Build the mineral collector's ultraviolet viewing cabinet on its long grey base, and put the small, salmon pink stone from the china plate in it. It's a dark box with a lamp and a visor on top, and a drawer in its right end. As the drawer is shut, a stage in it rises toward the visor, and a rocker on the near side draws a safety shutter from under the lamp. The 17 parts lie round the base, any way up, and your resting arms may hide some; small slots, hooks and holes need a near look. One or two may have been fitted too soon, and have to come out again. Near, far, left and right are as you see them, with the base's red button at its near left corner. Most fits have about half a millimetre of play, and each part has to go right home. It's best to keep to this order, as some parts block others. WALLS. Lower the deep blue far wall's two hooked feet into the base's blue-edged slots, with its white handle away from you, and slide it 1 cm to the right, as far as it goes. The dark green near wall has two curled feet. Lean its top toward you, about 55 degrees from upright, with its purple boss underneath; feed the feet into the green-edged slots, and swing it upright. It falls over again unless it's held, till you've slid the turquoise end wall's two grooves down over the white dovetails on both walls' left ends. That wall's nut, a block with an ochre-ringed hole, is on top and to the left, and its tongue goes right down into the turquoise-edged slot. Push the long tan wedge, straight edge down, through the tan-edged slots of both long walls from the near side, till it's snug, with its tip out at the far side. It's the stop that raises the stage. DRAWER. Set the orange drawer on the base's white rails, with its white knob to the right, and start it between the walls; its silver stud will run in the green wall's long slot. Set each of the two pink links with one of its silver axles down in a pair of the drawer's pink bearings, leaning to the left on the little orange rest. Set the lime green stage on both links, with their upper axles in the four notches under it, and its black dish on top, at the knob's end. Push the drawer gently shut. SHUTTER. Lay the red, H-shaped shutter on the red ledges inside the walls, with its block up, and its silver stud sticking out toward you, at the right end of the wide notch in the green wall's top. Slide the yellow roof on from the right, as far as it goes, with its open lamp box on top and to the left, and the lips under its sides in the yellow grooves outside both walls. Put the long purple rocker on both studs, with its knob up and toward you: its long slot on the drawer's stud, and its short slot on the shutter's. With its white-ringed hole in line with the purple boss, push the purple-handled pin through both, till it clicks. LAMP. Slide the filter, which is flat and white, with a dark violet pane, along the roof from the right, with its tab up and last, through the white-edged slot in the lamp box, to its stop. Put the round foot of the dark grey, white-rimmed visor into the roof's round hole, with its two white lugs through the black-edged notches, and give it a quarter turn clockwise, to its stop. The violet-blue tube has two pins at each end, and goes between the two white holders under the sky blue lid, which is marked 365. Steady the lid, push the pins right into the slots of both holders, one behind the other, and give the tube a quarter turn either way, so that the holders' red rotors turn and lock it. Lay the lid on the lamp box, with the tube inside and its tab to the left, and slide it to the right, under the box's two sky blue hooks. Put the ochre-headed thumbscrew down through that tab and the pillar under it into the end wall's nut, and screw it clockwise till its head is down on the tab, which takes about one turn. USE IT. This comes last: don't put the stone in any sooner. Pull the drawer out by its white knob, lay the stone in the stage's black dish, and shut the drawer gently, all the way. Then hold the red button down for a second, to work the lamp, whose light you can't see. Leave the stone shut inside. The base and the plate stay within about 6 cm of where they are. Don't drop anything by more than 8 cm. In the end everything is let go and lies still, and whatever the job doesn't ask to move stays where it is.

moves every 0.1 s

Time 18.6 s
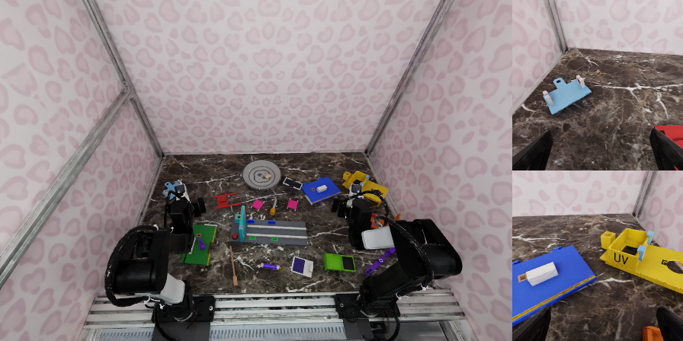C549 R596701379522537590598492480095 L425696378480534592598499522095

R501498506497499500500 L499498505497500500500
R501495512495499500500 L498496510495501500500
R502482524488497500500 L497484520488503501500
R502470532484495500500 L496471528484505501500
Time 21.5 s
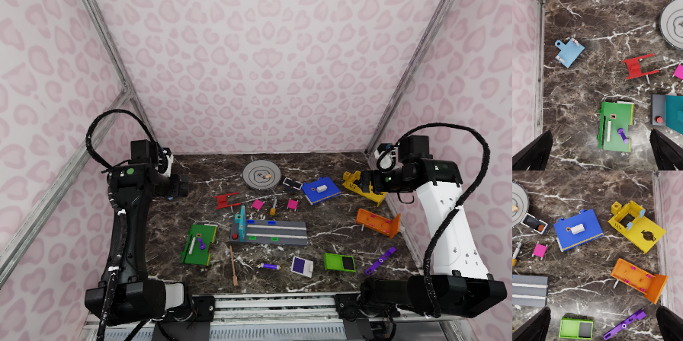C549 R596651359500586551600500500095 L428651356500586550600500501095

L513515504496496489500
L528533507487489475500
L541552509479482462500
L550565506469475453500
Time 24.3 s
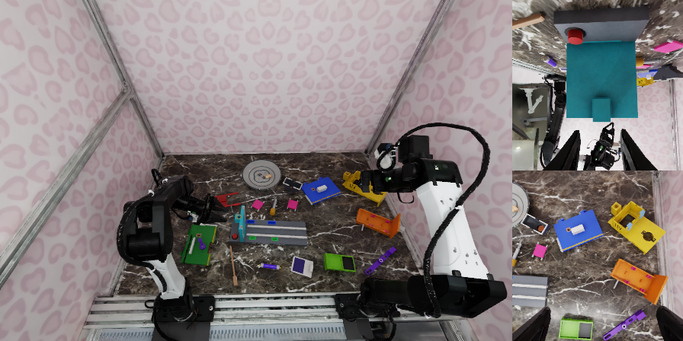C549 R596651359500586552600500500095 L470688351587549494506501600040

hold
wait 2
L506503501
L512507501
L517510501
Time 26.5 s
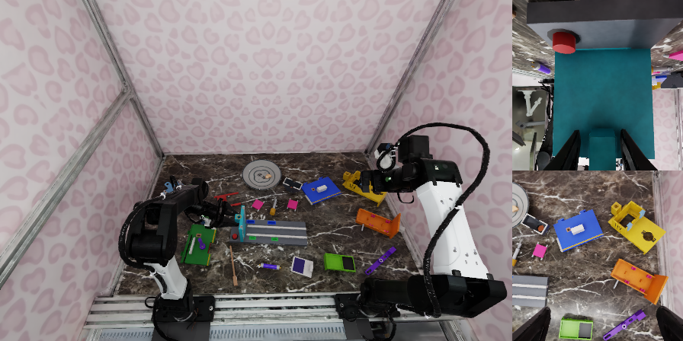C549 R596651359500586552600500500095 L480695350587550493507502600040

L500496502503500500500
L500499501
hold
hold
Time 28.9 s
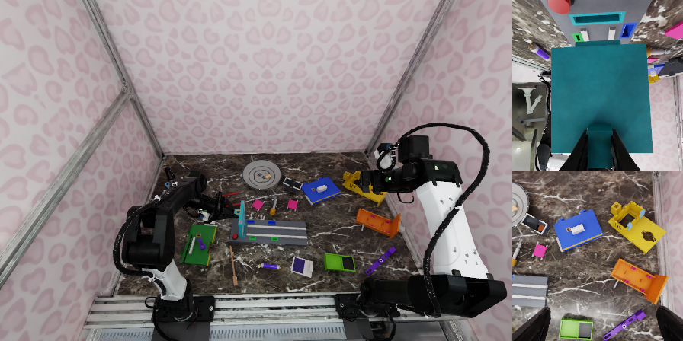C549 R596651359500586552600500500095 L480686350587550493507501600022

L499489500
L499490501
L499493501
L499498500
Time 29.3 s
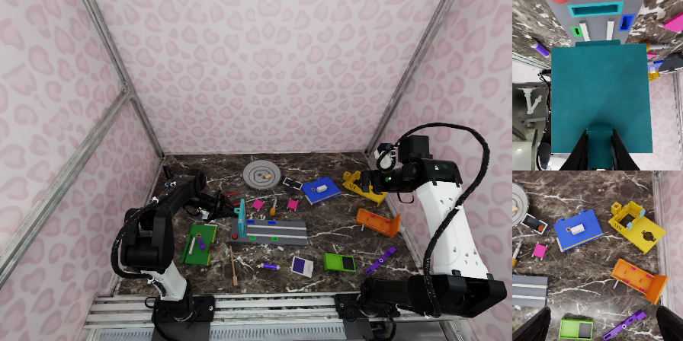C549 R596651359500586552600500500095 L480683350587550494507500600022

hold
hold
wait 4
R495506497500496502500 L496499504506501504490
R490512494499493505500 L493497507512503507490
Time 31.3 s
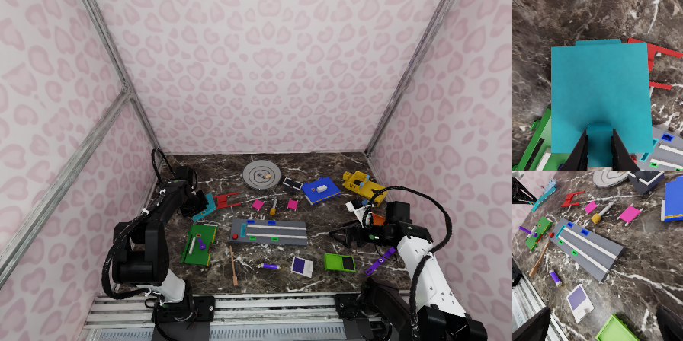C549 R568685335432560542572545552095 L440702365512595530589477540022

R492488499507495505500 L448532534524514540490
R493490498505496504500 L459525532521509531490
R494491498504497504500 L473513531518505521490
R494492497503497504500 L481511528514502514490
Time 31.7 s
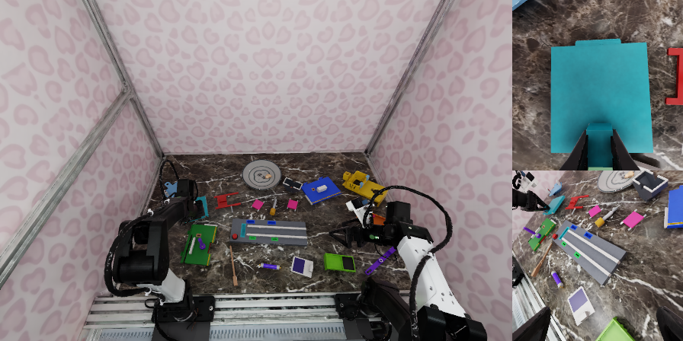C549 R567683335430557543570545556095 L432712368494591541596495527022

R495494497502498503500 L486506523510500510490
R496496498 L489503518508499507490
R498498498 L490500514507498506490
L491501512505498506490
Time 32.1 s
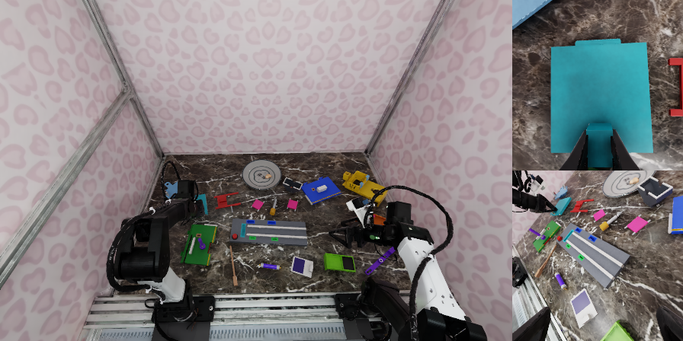C549 R566682335428554543568545558095 L431713370492589545597496525022

L491502510504498505490
L491502509504498505490
L492501508504498504490
L494500507504498503490
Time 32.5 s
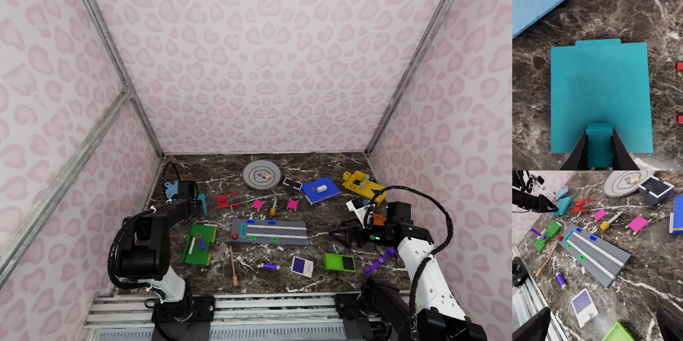C549 R566682334428554543568545557095 L429714372489588547597499526022

L497499506503499502490
L499499504
hold
hold
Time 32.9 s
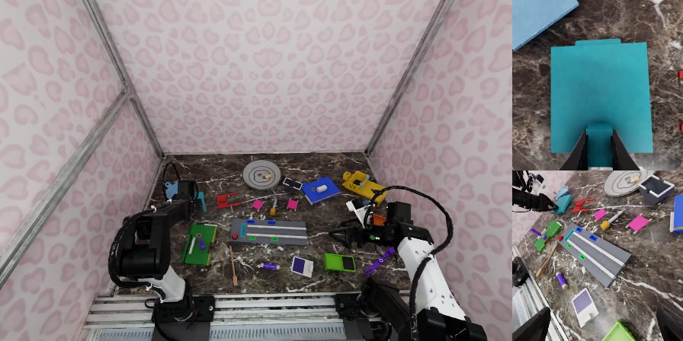C549 R566682334428554543568545557095 L428713373487586549596500527022

hold
L501501499
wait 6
L502503499
L504506499
L504508499
L503508500500501500490
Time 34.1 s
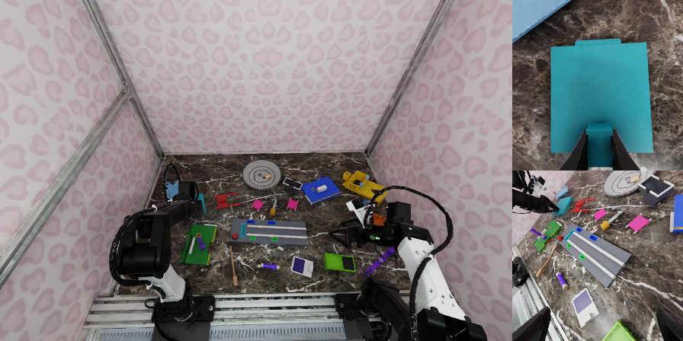C549 R566682334428554543568546557095 L428716372487587547596500527022

L501504502
L501500504
L502499503
L502499502
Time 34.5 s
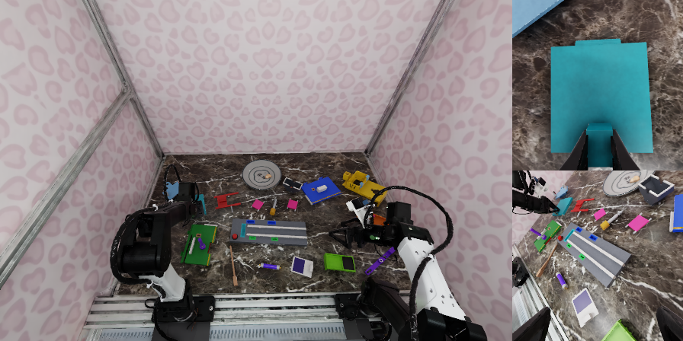C549 R566682334428555543568546557095 L428716372487587547596500527022

L502499502
L501499502
L501499502
hold
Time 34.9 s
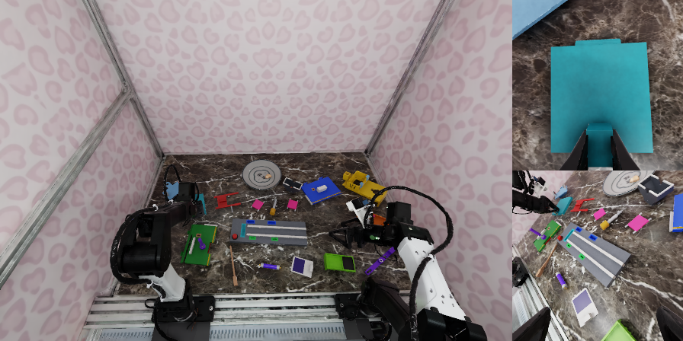C549 R566682334428555543568546557095 L428716373487587548596500527022

hold
hold
L501500500499500500518
L500500500499500500518
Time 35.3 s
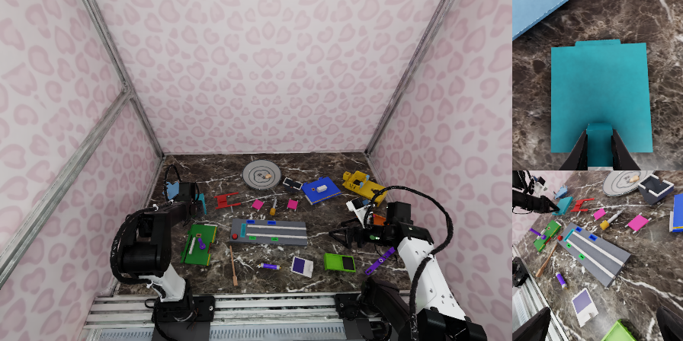C549 R566682334428555543568546557095 L428716373487586548596500526030

L500500500499500500517
hold
hold
hold
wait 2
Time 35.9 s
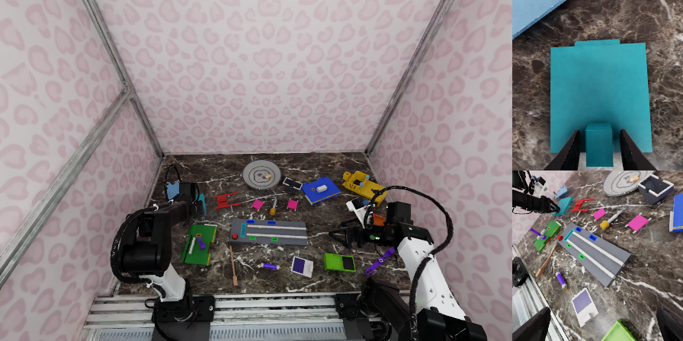C549 R566682334428555543568546557095 L428716373487587548596500526039

hold
hold
hold
hold
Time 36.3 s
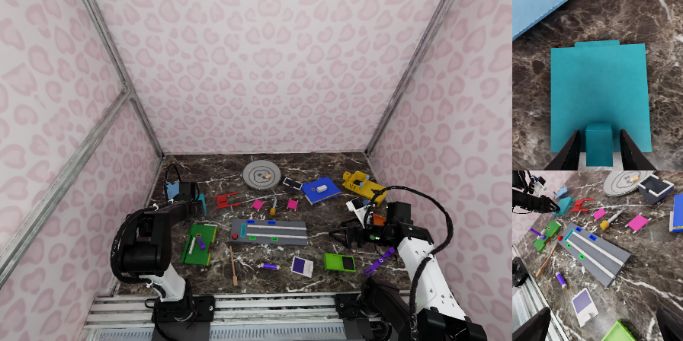C549 R566682334428555543568546557095 L428716373487587548596500526039

hold
hold
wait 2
R503501509499500497500 L501492496
R505502517498500494500 L503484491
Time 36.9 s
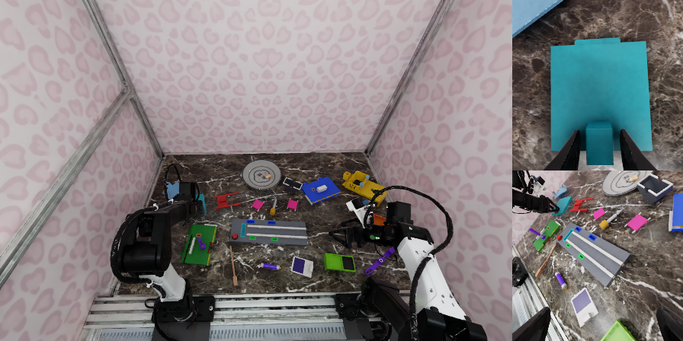C549 R566682335429556542569545556095 L429716372487587547596500526039

R514505540496502487500 L506473484500501500500
R521508560495504481500 L509461479501503499500
R525514577496506476500 L519466470495518491500
R527520584498508473500 L528478461488532484500
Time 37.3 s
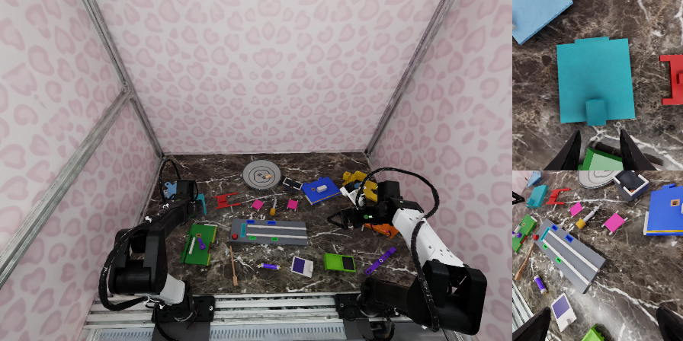C549 R570686352439571536576539551095 L432707367493588547598498518039

R524524585500509472466 L542482452487546474500
R523527586501511472466 L552479444488553467500
R519530583503511474481 L560461444498553460500
R516531581504512475500 L563445448507550455500
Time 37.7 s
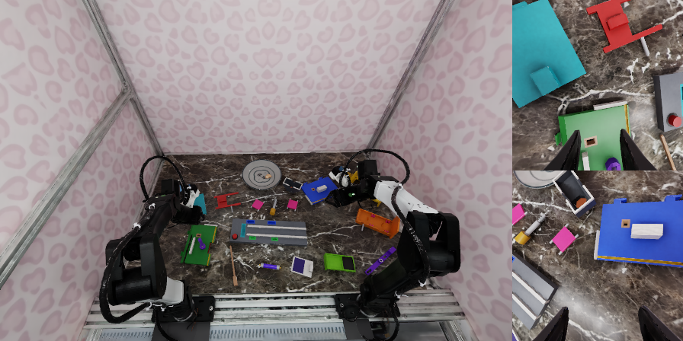C549 R575697377461585536587520546061 L442701355536588531593470477039

R513528569505511479500 L555439457514540458500
R510523560506510482500 L547439465516531461500
R508514543506508487500 L536450474515521469500
R506508532506506490500 L527459482512514476500
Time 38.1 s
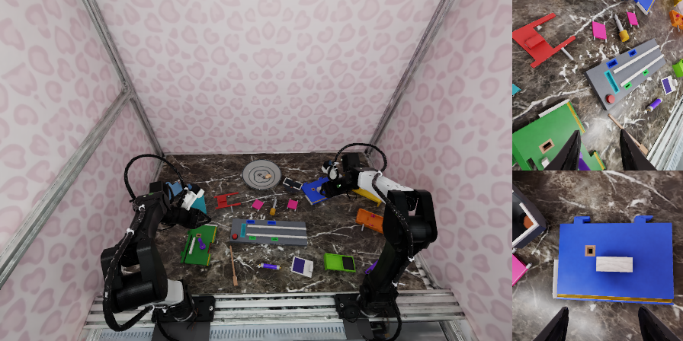C549 R576706392478589540592505540061 L452688347569568525569449449039

R505502520505504494500 L518471487508508483500
R503499514504503496500 L513478491506504488500
R502499511503502497500 L508483494504502492500
R500499509503501498500 L507486495503501493500
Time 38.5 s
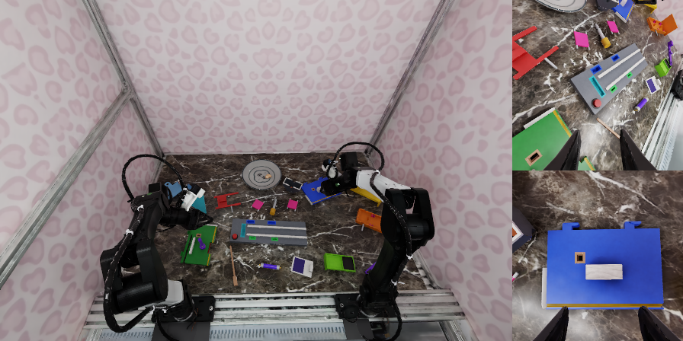C549 R578706395482589542593501537061 L455684345575562524562446443039

R499500508 L506488495502500494500
R499500507 L505488496502500494500
R499500506 L504490496502500495500
R499500504 L503494497501500497500
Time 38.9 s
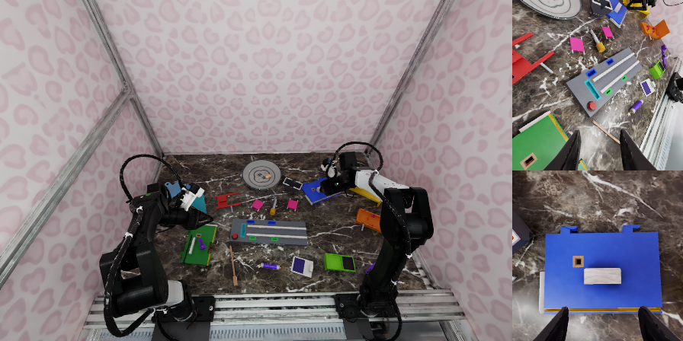C549 R577706396483589543593499537061 L456681345577558525560445442039

R500499503 L502498498
R500499502
hold
hold
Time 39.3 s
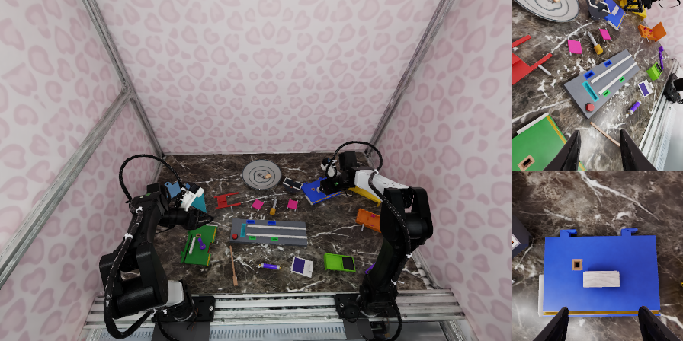C549 R577706397484588544593499537061 L456681345578557525559445442039

L500502500
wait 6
R499506502
R497512506
R496516509
R495516510
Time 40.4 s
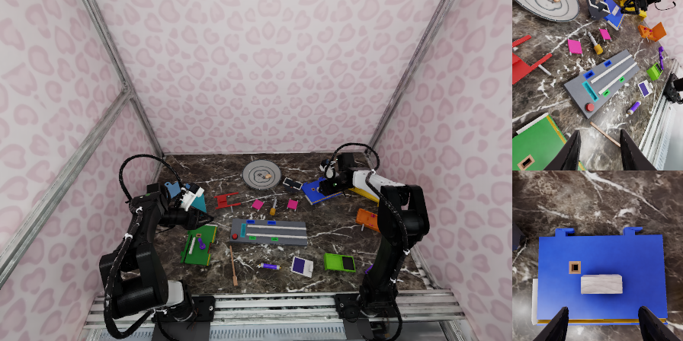C549 R577710398484589542593499537061 L456681345578557525560445442039

R495512510
R497506509
R498504509
R498503508
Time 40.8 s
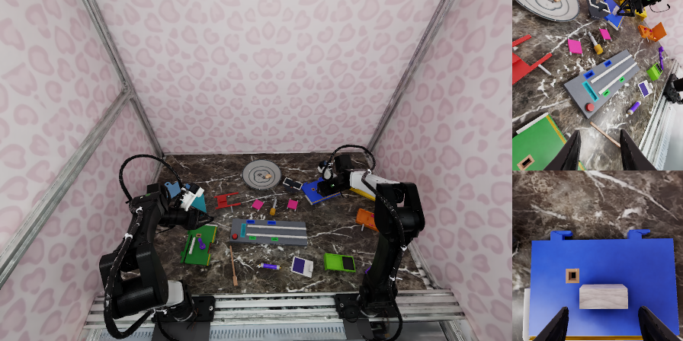C549 R576714400483589543593499537061 L456681345578557525560444442039

R498505508
R498504505
R498505505
R497504505
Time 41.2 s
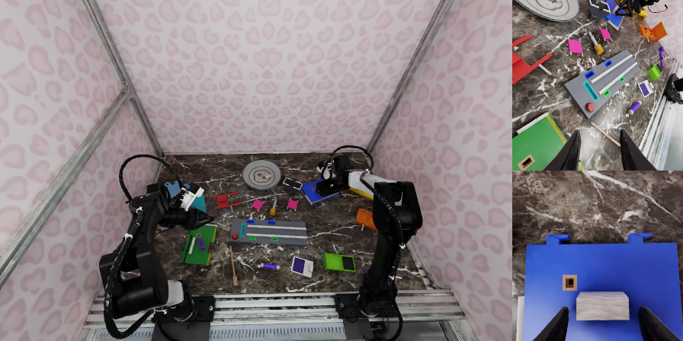C549 R576715401483589543593499537061 L456681345578557526560445442039

R498503504
R498502503
R499500502
R499499502
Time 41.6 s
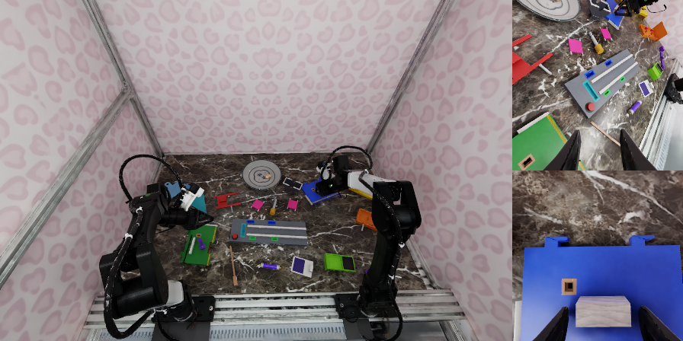C549 R575716402483589543593499537061 L456681345578557526560445442039

hold
hold
R499500501500501500460
R499500501500501500460
R500500501500501500460
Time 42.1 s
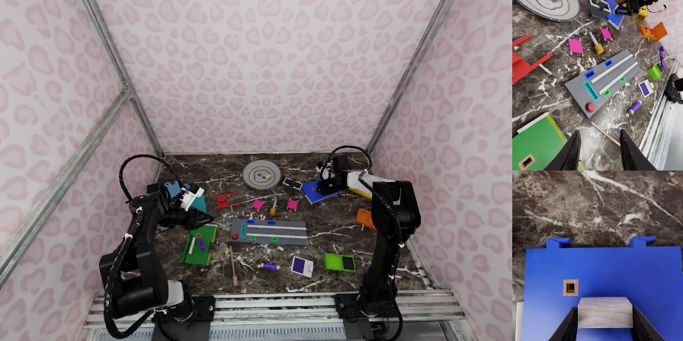C549 R575716402484588544593499537044 L456681345578557526560445442039

R500500500500500500460
R500500500500500500460
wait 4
R500493500 L507500496503505503500
R500486500 L515500492507509506500
R500474500 L529499482518519514500
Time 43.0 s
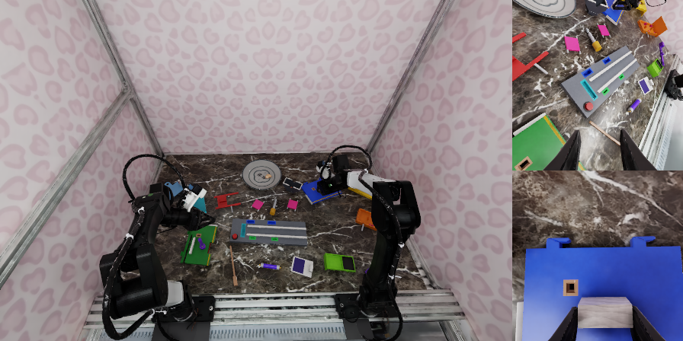C549 R575715402484589543593499536044 L459682343577559522558447438039

R500464500 L539495475529527520500
R499464499 L542491473540532523500
R499466497 L539490477546532523500
R499472496 L532493490550530522500
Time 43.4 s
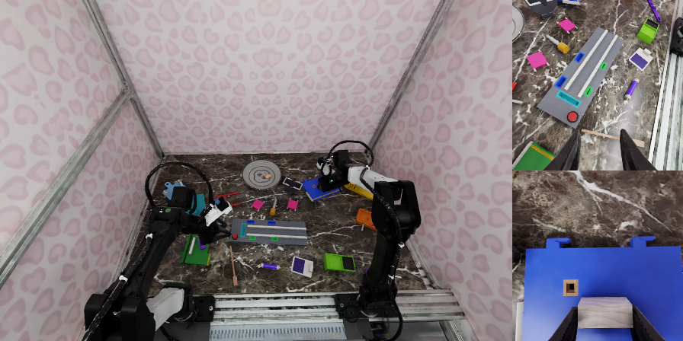C549 R575711403484590541593500536044 L474680331572568517536485408039

R500475496 L529493502553528521500
R500476499504500501490 L528491522556525520500
R500476500504500501490 L529488536559523520500
R493471501504501502490 L532486554561520521500
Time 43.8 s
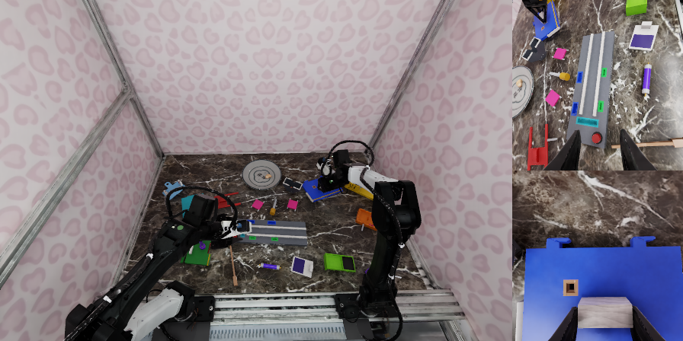C549 R575711402484590540593500536044 L485680331565570528502535406039

R486467501504501503490 L535484566563518522500
R468456502503503507490 L539482571564514522500
R454451500501505510490 L541478571564512522500
R442446493499508513490 L538470560559509518500
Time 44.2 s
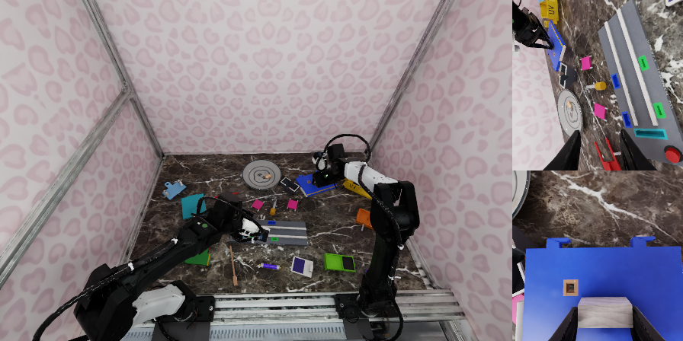C549 R565702403481589542594504534044 L498683345557566549470573438039

R436444486497509515490 L534466552554506514500
R435448477494511516490 L525465540543502509500
R435452472492512517490 L518467530533500505500
R435461466489513518490 L509472521522498502500
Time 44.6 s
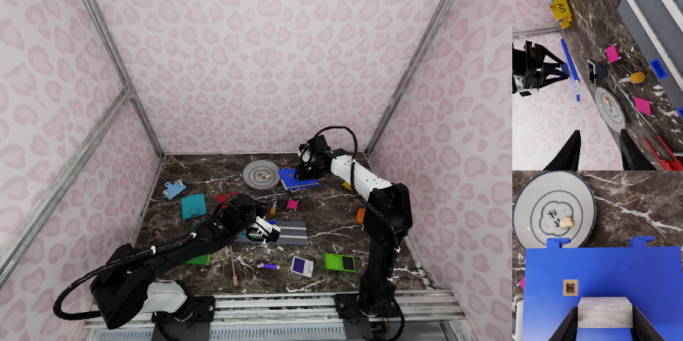C549 R545689400473587541595516529044 L505681354554554565456584467039

R435467461488513518490 L504476515515498499500
R439474460487513517490 L503480511510498498500
R443477460488513517490 L503482509508499497500
R454479466490512515490 L503484507507499497500
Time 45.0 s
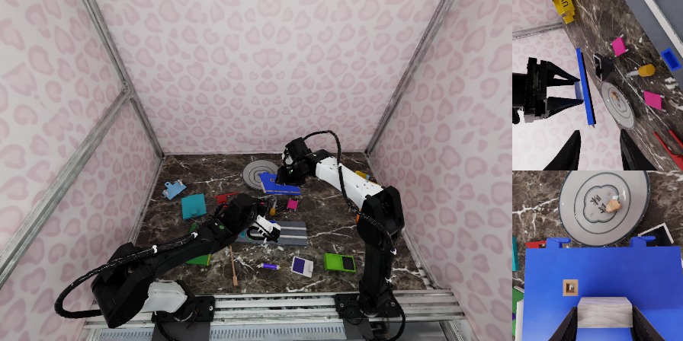C549 R521685387464588532593533515044 L505678356552550569454585474039

R463480471492511513490 L503485507506499496500
R476481480494509510490 L503487506505499497500
R484482486496507508490 L502491504503499497500
R493482493499504506490 L501494502
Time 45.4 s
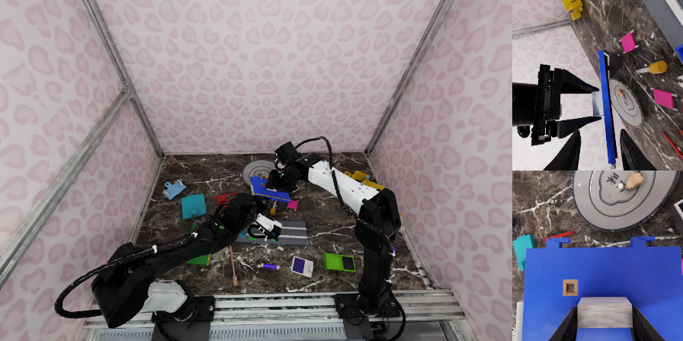C549 R513684380461588528592540505044 L506675358553545572457587477039

R497482497500502505490 L501497501
R499482498502501504490
R499483498502500504490
R499484498502500504490
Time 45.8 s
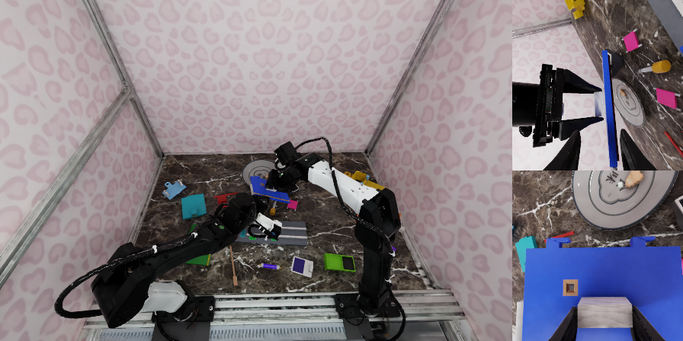C549 R512683380460587528591541502044 L506675358553544572457588478039

R499484498502499504490
R499485499502499503490
R500490499
R500496500
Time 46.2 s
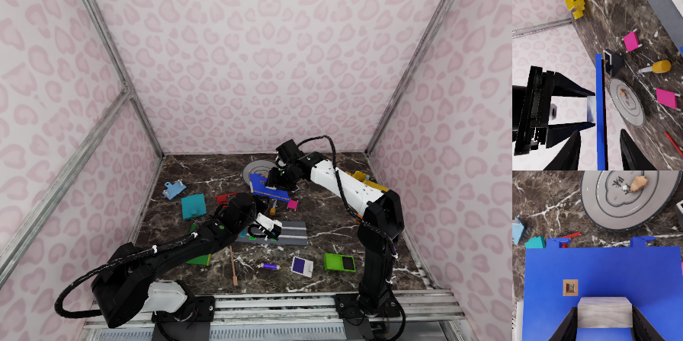C549 R512679380457586530590544504044 L506675358553544572457588478039

hold
R501502501
R501502501
R501502501
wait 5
L500501504
L500503509
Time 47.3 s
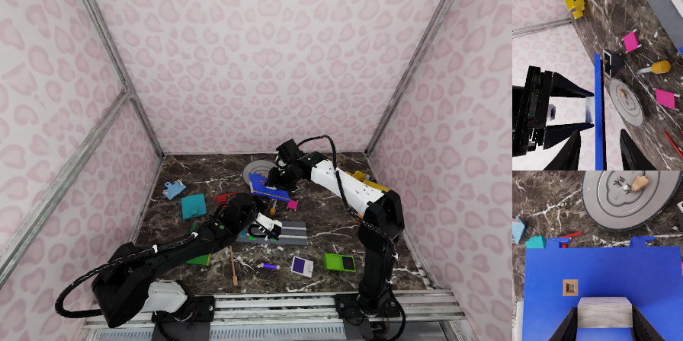C549 R512679379457586529590544504044 L506675358553545572457587477039

L501504511
L502502512
L502496510503500498500
L502492507503501497500
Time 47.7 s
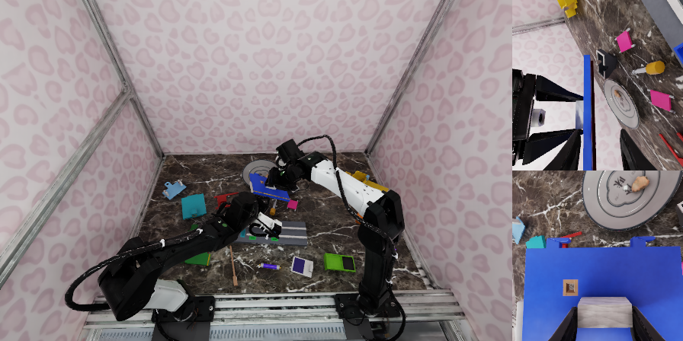C549 R512679379457585529590544504044 L506679360552547571456586475039

L505493509504501497500
L508496512503501498500
L510500516503501498500
L510499517503501498500
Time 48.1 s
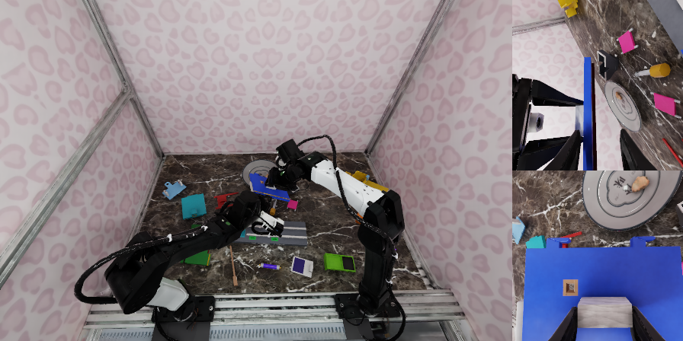C549 R512679379457585529590544504044 L509681363552547572456586475039

L507496513503501498500
L506494511503502498500
L506493510503502498500
L505494509503502498500
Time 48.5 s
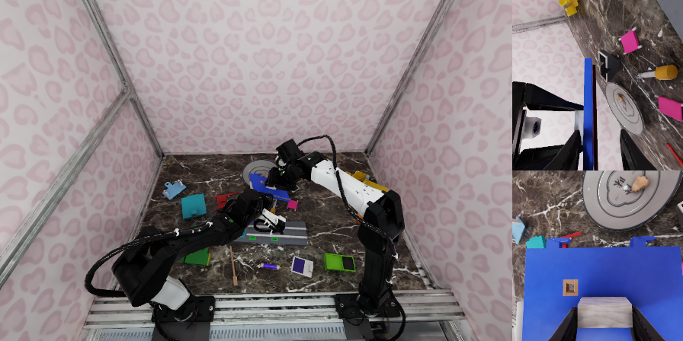C549 R512679379457585529590544504044 L510681365552547572457587475039

L505496509503501499500
L505497509503501499500
L505496510503501499500
L504496509503501499500
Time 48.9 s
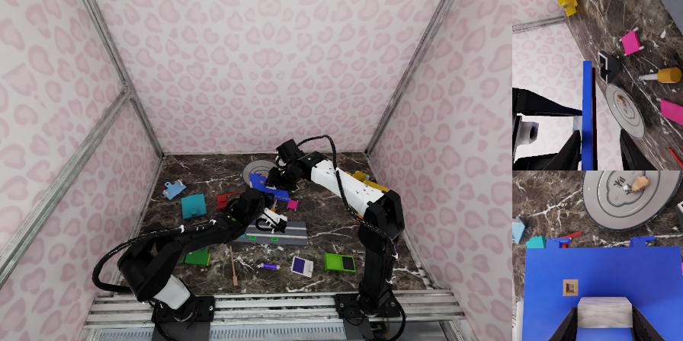C549 R512679379457585529590544504044 L512682367552547572457587475039

L504495509503501499500
L502494507503501499500
L501494506503501499500
L500494505503501499500
